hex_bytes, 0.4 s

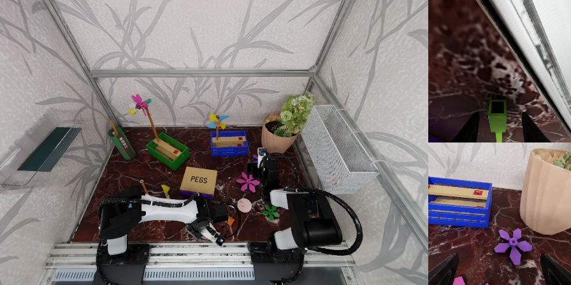R 220 754 518, -2 37 93, 99 -10 6, 92. L -68 853 233, -10 99 10, -59 2 -81, 45. Camera 878, 0 76 65, 100 0 0

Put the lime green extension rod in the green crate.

8008008008008008000007FD8038657C87CB80F821
